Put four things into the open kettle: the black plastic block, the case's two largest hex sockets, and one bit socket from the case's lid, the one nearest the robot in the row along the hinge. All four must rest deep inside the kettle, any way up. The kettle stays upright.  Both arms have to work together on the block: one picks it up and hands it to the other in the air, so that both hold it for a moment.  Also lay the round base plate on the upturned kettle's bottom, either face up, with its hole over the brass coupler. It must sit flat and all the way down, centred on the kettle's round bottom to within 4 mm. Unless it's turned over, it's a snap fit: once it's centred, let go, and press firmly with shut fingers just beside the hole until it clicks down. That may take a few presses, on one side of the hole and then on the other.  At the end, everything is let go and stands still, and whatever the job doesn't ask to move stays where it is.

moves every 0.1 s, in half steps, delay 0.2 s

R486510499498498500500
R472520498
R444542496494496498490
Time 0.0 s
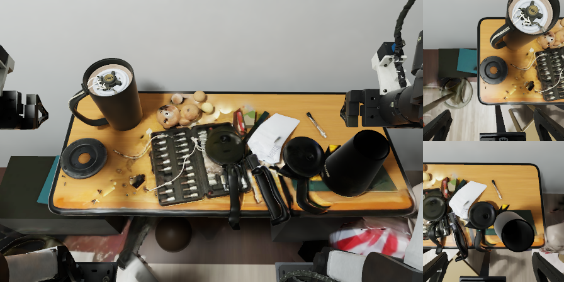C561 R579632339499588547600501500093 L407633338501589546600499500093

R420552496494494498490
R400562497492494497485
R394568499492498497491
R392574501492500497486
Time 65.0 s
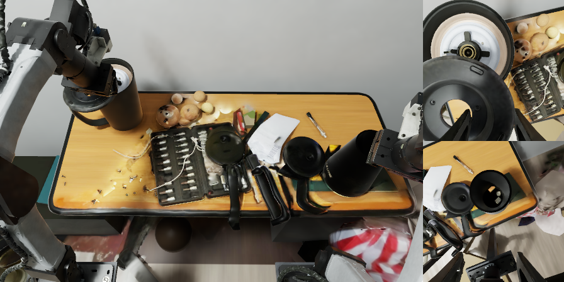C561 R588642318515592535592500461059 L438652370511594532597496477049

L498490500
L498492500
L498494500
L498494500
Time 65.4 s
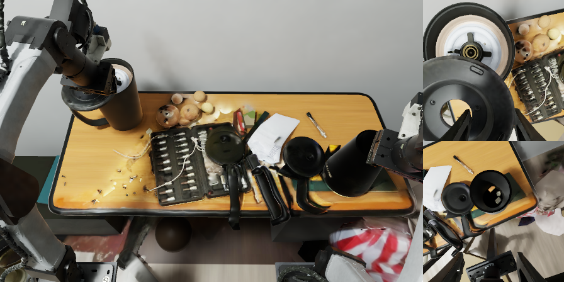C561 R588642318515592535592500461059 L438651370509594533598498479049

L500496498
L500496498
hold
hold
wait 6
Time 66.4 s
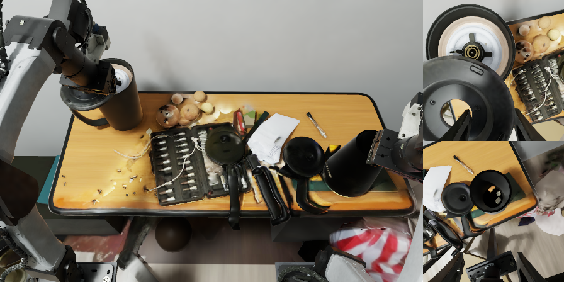C561 R588642318515592535592500461059 L437650370509594533598498479049

L500504502
hold
L507506520
L515508537
L523510565
L530520582494500502500
L532534580492500503500
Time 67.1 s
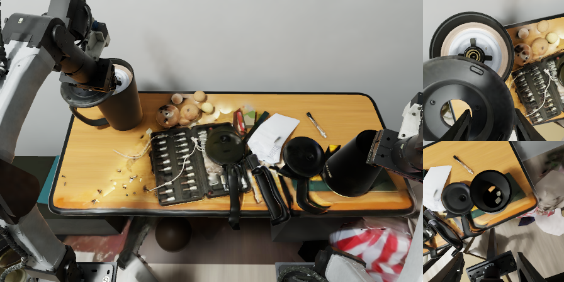C561 R588642318515592535592500461059 L438649372509593536598498479049

L527540570490500503500
L517546539488498503500
L508544522490498503500
L502546502490498505500
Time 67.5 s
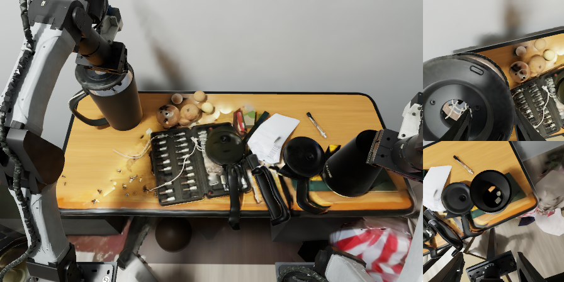C561 R588642318515592535592500461059 L443650385510593536598498478049

L502548500492498505500
L502538504494500502500
L502516506
L500502504
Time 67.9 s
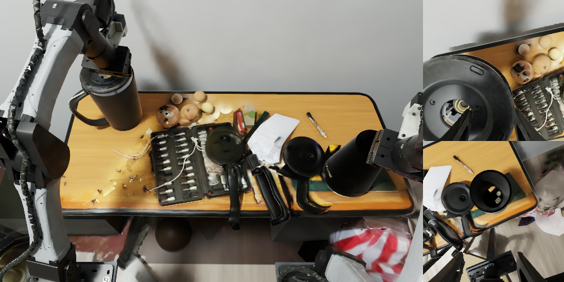C561 R588642318515592535592500461059 L444657387509594532598498479049

L500502504
hold
L498502504
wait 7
L500502502500498500514
L500502502502498500509
L500502502500500500505
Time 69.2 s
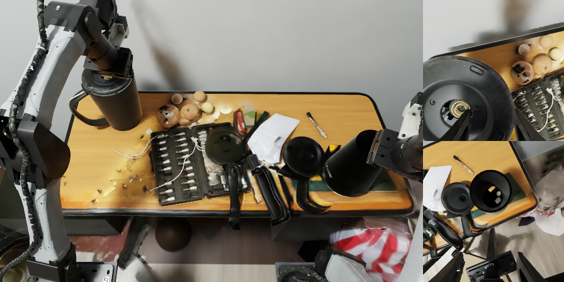C561 R588642318515592535592500461059 L444658387509594532598498478051

L500504496
L499502492
L499502492
L502502494
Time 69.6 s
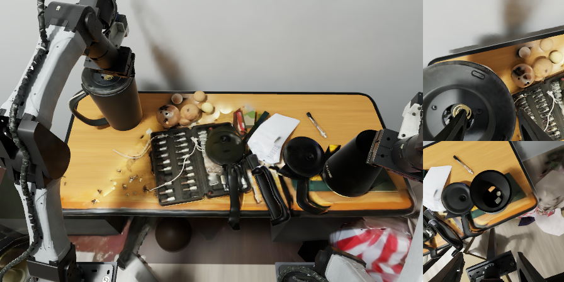C561 R588642318515592535592500461059 L444658389508594534598499479059

L502490494
L500478494
L498466498498500500494
L496472496496500502494
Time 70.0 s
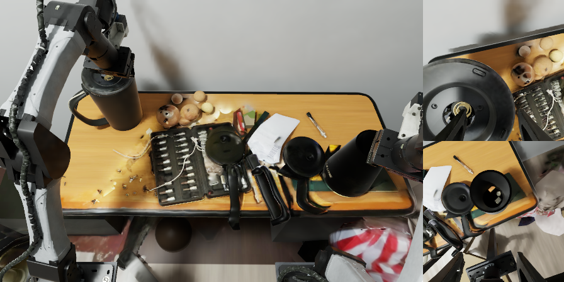C561 R588642318515592535592500461059 L444656388508594534598499479059

L485494491494500502474
L473514486492500505477
L477520488490500505460
L479502493498500502469
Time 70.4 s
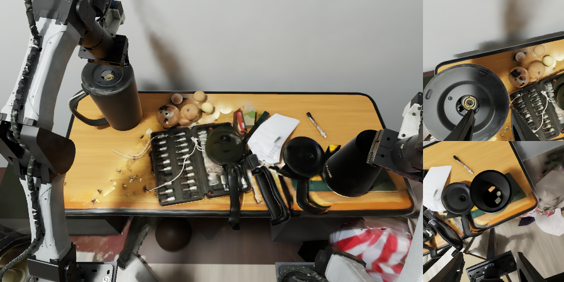C561 R588642318515592535592500461059 L444649389509592538598499479042

L488484501504502502487
L492486501
L494484498
L494486498
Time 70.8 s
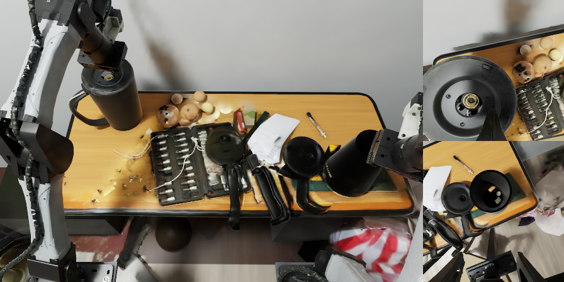C561 R588642318515592535592500461059 L442653387508594532598499480000

L494486498
L494486498
L496488498
L498490498
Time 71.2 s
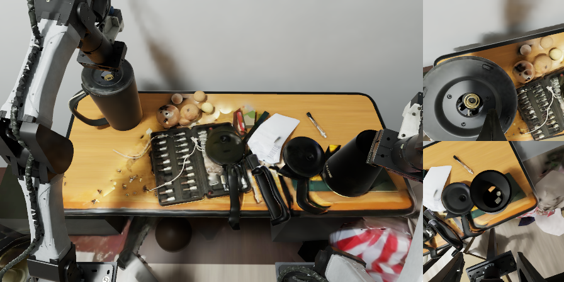C561 R588642318515592535592500461059 L441653387507594532598500479000

L500494498
hold
hold
L500504502
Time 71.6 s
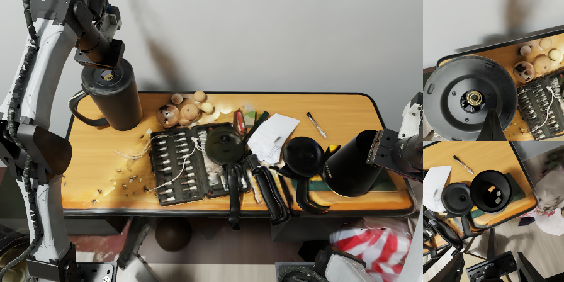C561 R588642318515592535592500461059 L441651387507594534598500478000

hold
hold
L500506502
L500506500
L500506502
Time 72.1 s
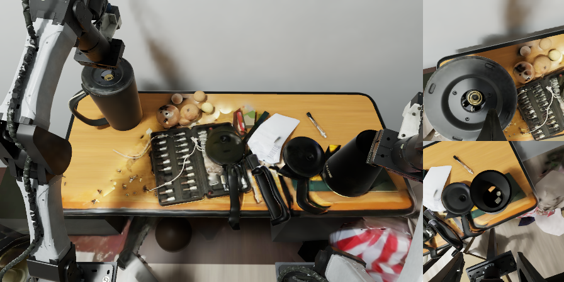C561 R588642318515592535592500461059 L441651387507594534598500478000

L500506502
L500518502
L500530502
L500544500
L500538502
L500526506510500497500
L502532506508500497500
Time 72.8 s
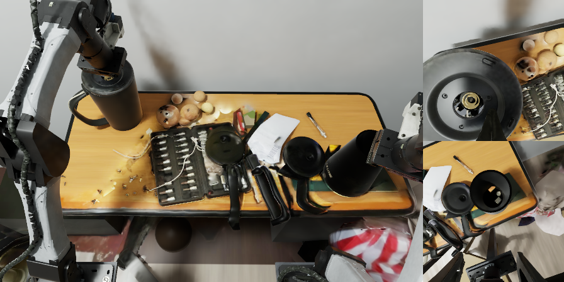C561 R588642318515592535592500461059 L441657386507595530598500478000

L500544502
L500556500
L500564498
L500572494492500501500
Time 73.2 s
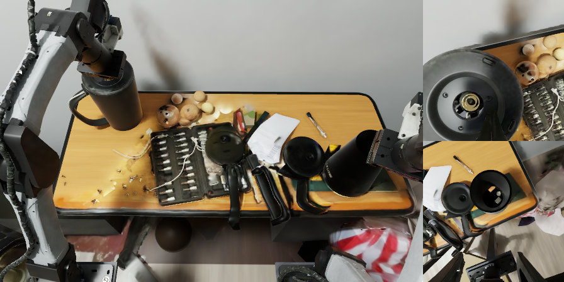C561 R588642318515592535592500461059 L440657386508593537598500479000

L502570494488500501500
L502570494484500501500
L502556496482500503500
L502544498482500503500
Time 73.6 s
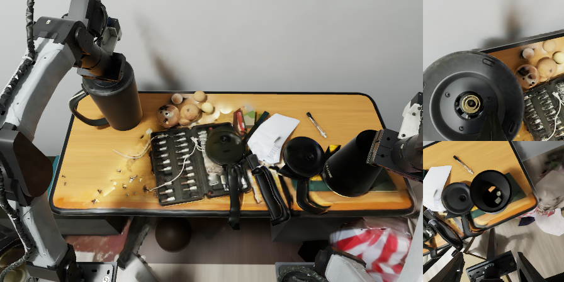C561 R588642318515592535592500461059 L440658386509591541598500479000

L502526502482500503500
L502508506482500501500
L502490502486500501500
L502476496488500501500
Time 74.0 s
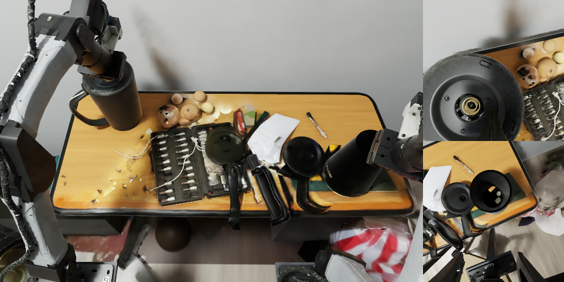C561 R588642318515592535592500461059 L441658387508592539598500479000

L501476488488500501500
L501486488488500501500
L501510486486500501500
L501526488484500501500
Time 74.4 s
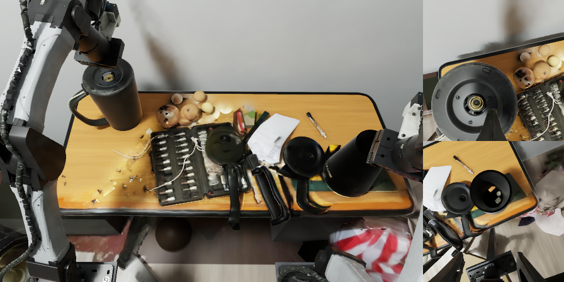C561 R588642318515592535592500461059 L441649389508591540598500479000

L501532492486500501500
L502528498490500501500
L502526500492500501500
L502524502492500501500
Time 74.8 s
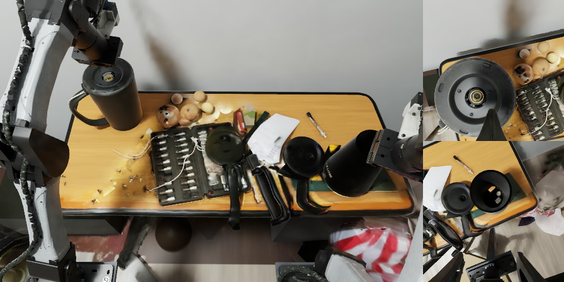C561 R588642318515592535592500461059 L441648387508593537598500479000

L502524502494500500500
L502518502
L502506500
hold
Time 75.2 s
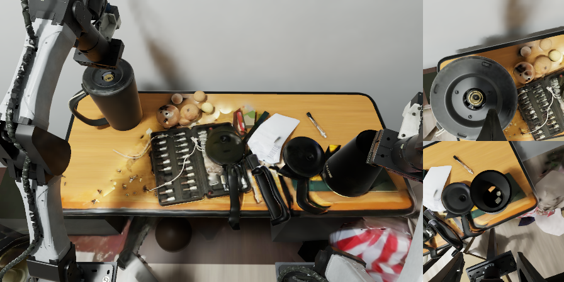C561 R588642318515592535592500461059 L441651387507594534598500479000

hold
L502498502
L502496504
L502494502
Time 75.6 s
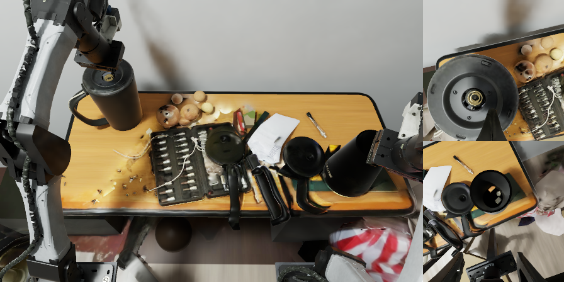C561 R588642318515592535592500461059 L440652387507594533598500479000

L502492502
L502494500
L500494500
L500494500
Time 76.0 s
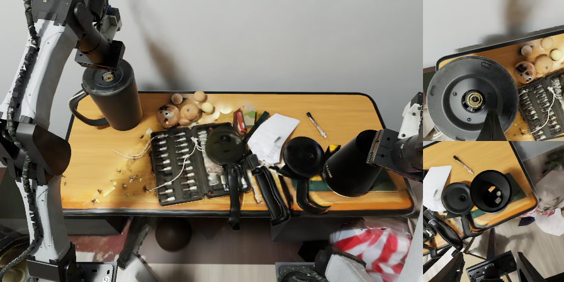C561 R588642318515592535592500461059 L441652387507594534598500479000

L499480486500500500514
L496468474500500500508
L488454441500500500519
L482444409500500500512
L475440375502500500527
L471440366506500498520
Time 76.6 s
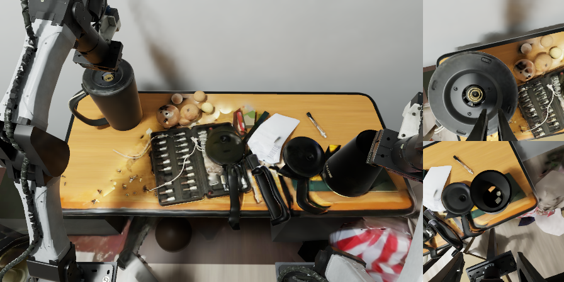C561 R588642318515592535592500461059 L440651386507594533598500479013

L474454380506500498524
L477468399506500500514
L481482431504500500513
L484494447500500500507
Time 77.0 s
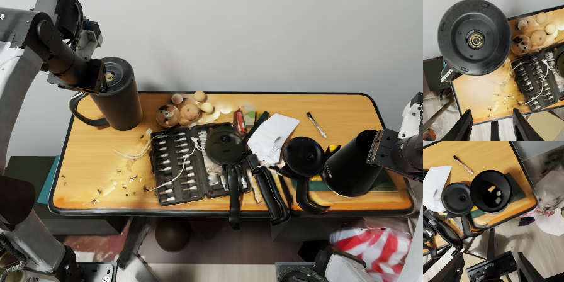C561 R588642318515592535592500461059 L436642364507594533598500479047

L490496473
L493500486
L496500494
L496502494
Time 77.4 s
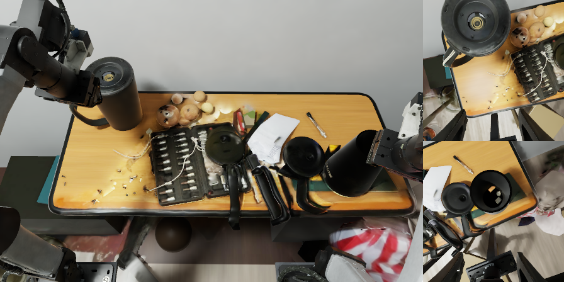C561 R588642318515592535592500461059 L434639354507593535598500479059

L496502494
L496502494
L496500494
L498498494
L500498494
L500498494
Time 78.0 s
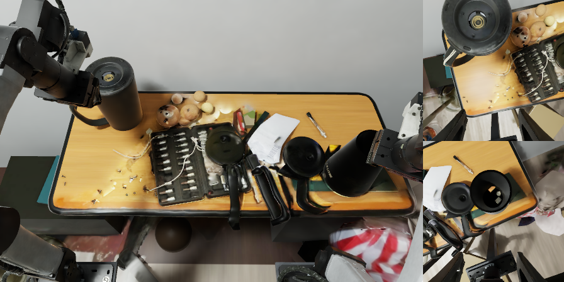C561 R588642318515592535592500461059 L433640354507594535598500479059

L500500496
hold
hold
hold
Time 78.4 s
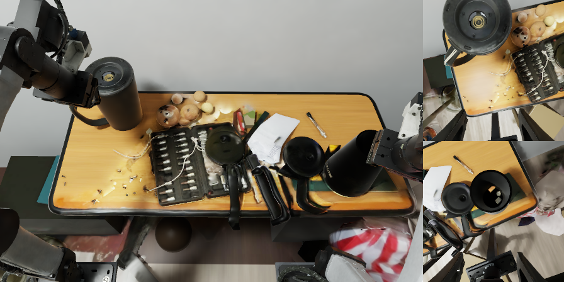C561 R588642318515592535592500461059 L433639353507593535598501479059

hold
hold
hold
hold
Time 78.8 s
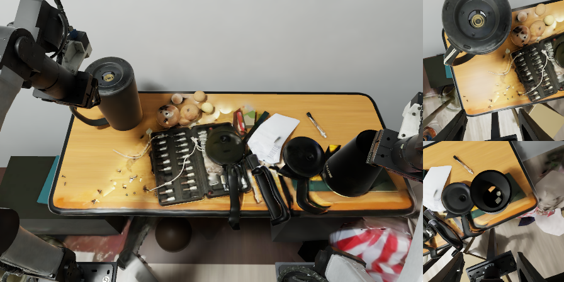C561 R588642318515592535592500461059 L433639353507594535598500479059

hold
hold
hold
hold
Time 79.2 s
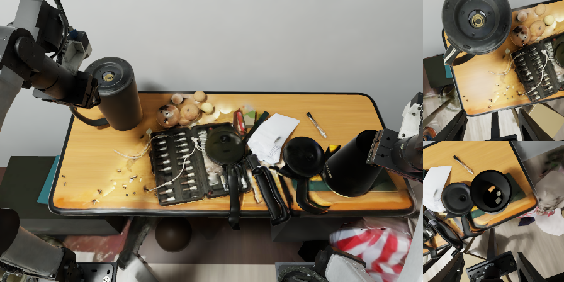C561 R588642318515592535592500461059 L433639353507594534598500479059

hold
hold
hold
hold
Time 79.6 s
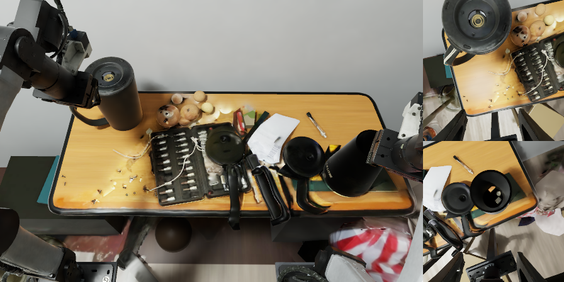C561 R588642318515592535592500461059 L433639353507594534598500479059

done
